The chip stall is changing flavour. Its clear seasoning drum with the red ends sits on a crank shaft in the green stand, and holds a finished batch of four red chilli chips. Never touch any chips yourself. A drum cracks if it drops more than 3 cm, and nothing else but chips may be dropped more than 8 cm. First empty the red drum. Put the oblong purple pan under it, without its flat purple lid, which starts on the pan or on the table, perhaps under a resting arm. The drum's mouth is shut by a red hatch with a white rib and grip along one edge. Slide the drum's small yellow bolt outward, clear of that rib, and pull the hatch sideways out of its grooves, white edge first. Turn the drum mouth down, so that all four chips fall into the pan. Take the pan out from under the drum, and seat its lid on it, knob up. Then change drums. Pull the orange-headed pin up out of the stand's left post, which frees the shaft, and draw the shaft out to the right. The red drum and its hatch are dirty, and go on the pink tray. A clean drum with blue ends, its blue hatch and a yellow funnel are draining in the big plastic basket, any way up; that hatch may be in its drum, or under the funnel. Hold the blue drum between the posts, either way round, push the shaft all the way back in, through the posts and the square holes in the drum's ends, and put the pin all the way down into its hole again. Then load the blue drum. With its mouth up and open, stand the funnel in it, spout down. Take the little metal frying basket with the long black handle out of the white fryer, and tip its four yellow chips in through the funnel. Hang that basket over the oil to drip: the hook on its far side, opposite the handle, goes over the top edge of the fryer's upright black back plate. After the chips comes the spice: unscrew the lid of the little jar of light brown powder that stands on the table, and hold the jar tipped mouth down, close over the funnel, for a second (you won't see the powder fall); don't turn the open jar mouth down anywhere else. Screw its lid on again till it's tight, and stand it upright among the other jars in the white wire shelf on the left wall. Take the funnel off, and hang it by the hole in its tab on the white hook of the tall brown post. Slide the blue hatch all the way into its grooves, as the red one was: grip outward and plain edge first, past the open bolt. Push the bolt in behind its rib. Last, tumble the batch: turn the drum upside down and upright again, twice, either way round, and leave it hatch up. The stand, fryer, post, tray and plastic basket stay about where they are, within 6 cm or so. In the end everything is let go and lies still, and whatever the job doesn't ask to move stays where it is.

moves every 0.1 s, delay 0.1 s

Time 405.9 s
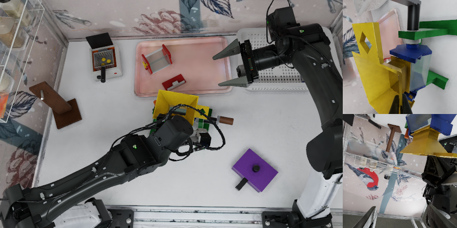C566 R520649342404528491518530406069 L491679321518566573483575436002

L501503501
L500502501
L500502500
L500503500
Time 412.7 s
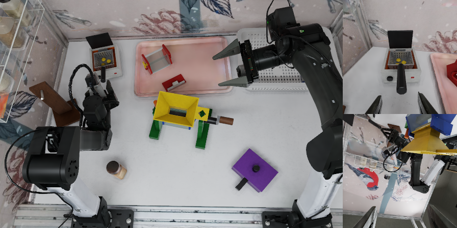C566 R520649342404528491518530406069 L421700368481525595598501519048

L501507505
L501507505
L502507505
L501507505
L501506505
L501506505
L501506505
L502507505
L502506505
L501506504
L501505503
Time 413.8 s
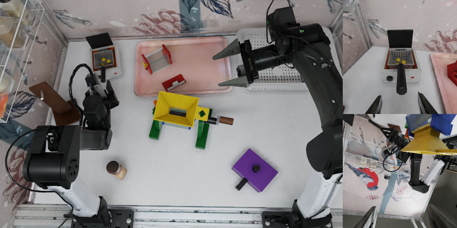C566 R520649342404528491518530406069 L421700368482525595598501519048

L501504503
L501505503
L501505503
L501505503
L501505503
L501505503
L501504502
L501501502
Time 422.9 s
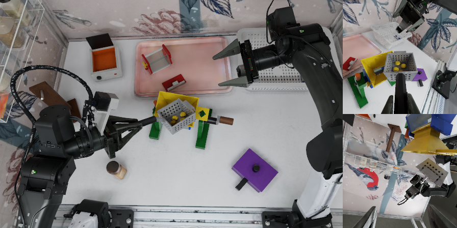C566 R520649342404528491518530406070 L470649306582536544556463426017

L505492501491501492490
L505489498495502492490
L506484494499503493490
L506479493503504494490
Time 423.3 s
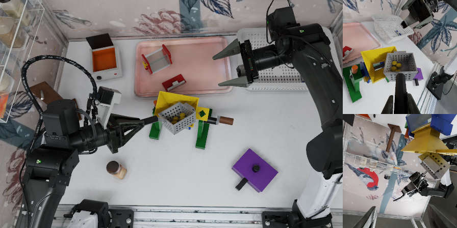C566 R520649342404528491518530406070 L471654309582540541557451434017

L505479493504504495490
L505480493505505495490
L505481493505505495490
L505482494505504495490
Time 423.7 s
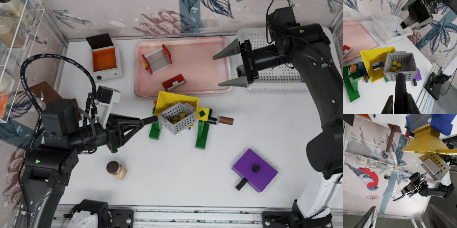C566 R520649342404528491518530406070 L471653309582540540556449435017

L506482494506504495490
L506482494506504496490
L505482494506504496490
L505482494507505496490
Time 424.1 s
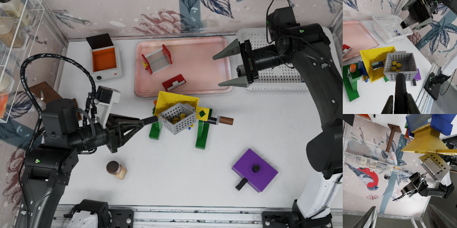C566 R520649342404528491518530406070 L471653308583540540556448435017

L505482494507505496490
L506482494506504496490
L505482494506504496490
L505482494506504496490
L505482494507504496490
L505482494504504495490
L505481493502504495490
L504480495496504493490
L504479497490503490490
L503480500485501488490
L504483501481500487490
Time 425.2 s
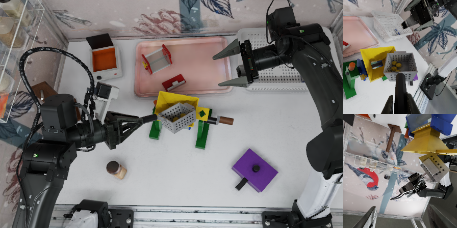C566 R520649342404528491518530406070 L470652310583541538556441441017

L504484501479499486490
L504484501479499485490
L504484500480498485490
L504484499481499485490
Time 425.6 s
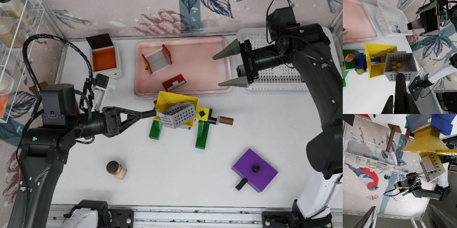C566 R520649342404528491518530406070 L470652314584543533554425461017

L505483496487500487490
L505484496488500488490
L506484496488500488490
L506484497489500489490
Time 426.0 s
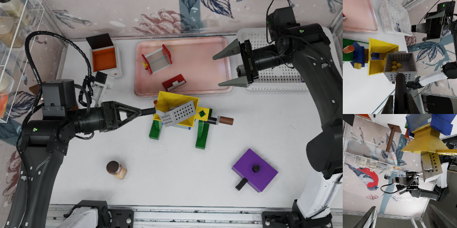C566 R520649342404528491518530406070 L469653315585543530550416479017

L505484498491500489490
L505484496494501490490
L505483495497502491490
L506483494499503492490
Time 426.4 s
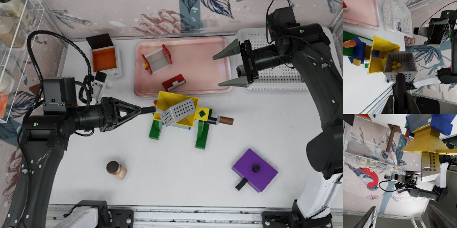C566 R520649342404528491518530406070 L469653317585543529548412491017

L506482493501504493490
L506482493502504493490
L506482493503504493490
L506483493503504493490
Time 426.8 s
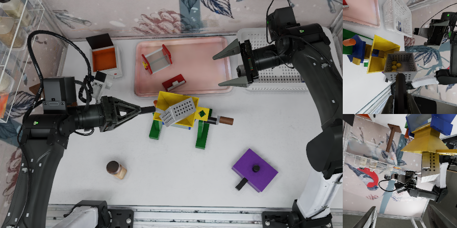C566 R520649342404528491518530406070 L469653317586543528547412493017

L506483493503504494490
L506483493503504494490
L506483493504504494490
L506483493504504494490
L506483493504504494490
L506483493504504494490
L506483493504504494490
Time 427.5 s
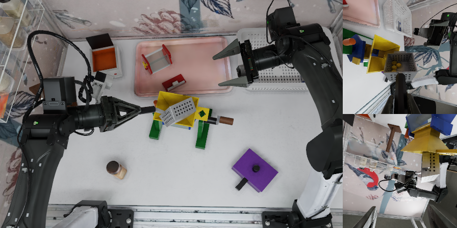C566 R520649342404528491518530406070 L469653317586543528546412494017

L506484493504504494490
L505486494504503496490
L503489496503502497490
L502492498503502498490
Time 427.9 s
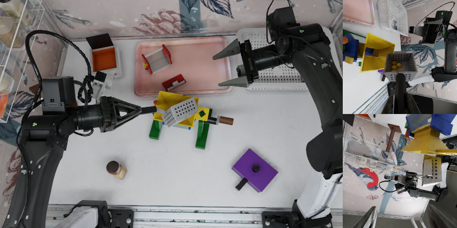C566 R520649342404528491518530406070 L470651316588539527543410492017

L502494498
L502495499
L501495499
L501496499
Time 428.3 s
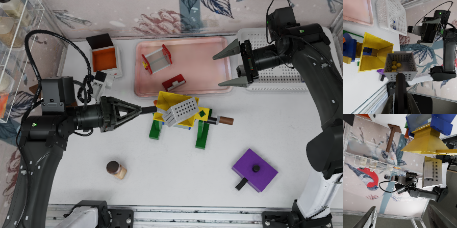C566 R520649342404528491518530406070 L470650315589538526542410492017

L501496499
L501496499
L501496499
L501496499
L501496499
L501496499
L501497499
L500497499
L500498499
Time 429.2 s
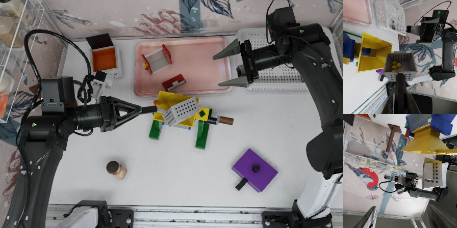C566 R520649342404528491518530406070 L470650315589538526541409491017

L500498499
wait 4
L500499500499499500490
L500500501497499499490
L499501504493497498490
L499501505489496497490
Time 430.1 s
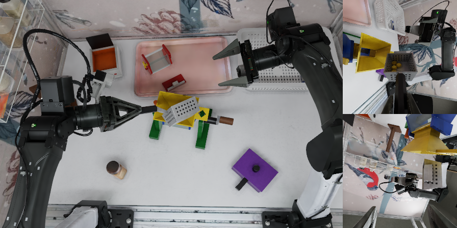C566 R520649342404528491518530406070 L470649315589537526541409490017

L498503507484495494490
L497505508481494492490
L495509508479493491490
L495510508479493490490
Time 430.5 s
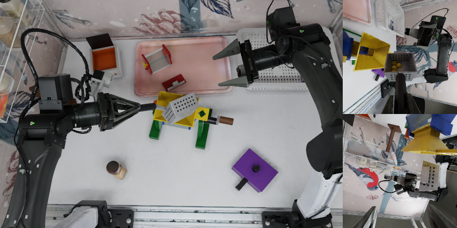C566 R520649342404528491518530406070 L470648316590536527537407501017

L496511507479493489490
L496514507479493488490
L496518506478493488490
L496517506478493488490
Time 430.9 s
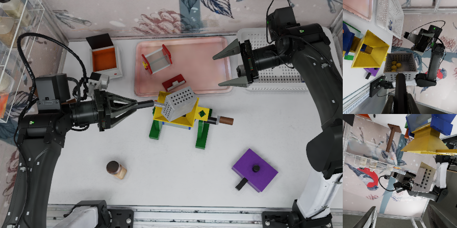C566 R520649342404528491518530406070 L468648318591531528527405517017

L496515505479494488490
L496513504479494488490
L496513503480494489490
L497514502481494490490
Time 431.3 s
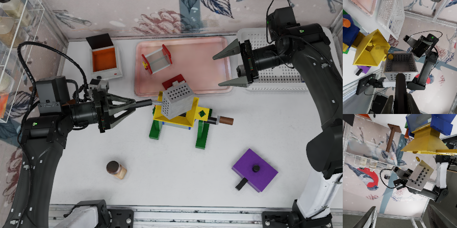C566 R520649342404528491518530406070 L467650320592527529516408534017

L498513501484495491490
L498511500486496492490
L499509500489497494490
L499509500491498495490
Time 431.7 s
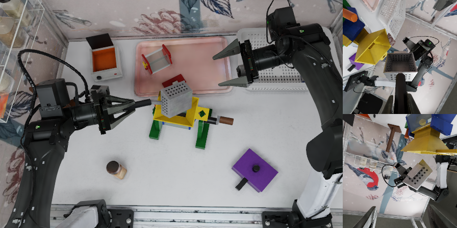C566 R520649342404528491518530406070 L466652320592524530508411546017

L500510500492498497490
L500510499493499498490
L500510499494499499490
L500510499495499499490
